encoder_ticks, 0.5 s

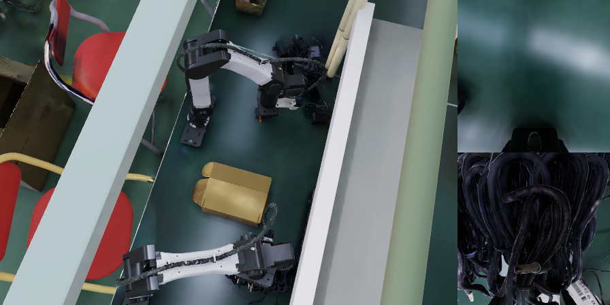R joints 25 100 85 -68 11 -63, 327 -173 138, 19 -12 -97, 98 -4 19, 42. L joints 22 90 46 -47 0 1, 216 376 16, -1 0 -100, 34 -94 0, 30. Camera 277 -299 1392, -10 34 -94, 96 28 0
2333,3182,3015,1272,2172,1335,42,2295,3066,2566,1515,2046,2065,30

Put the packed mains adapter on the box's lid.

2349,3122,3002,1268,2181,1280,0,2302,3026,2630,1409,2046,2072,0
